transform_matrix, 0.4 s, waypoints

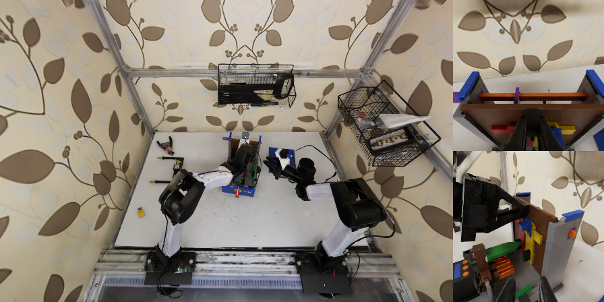R 405 -116 163, 64 76 -10, 77 -64 0, 21. L 477 -6 187, 94 -15 -31, -16 -99 -3, 12. Camera -127 70 889, 63 1 -78, 1 -100 -1
right matrix: 0.064 0.766 0.639 0.405 0.077 -0.643 0.762 -0.116 0.995 0.001 -0.100 0.163; gripper: 0.021
left matrix: 0.299 -0.165 0.940 0.477 -0.080 -0.986 -0.147 -0.006 0.951 -0.031 -0.308 0.187; gripper: 0.012

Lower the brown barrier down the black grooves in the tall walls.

right matrix: 0.062 0.767 0.639 0.405 0.077 -0.642 0.763 -0.116 0.995 0.002 -0.099 0.163
left matrix: 0.286 -0.159 0.945 0.475 -0.061 -0.987 -0.147 -0.004 0.956 -0.016 -0.292 0.185; gripper: 0.010
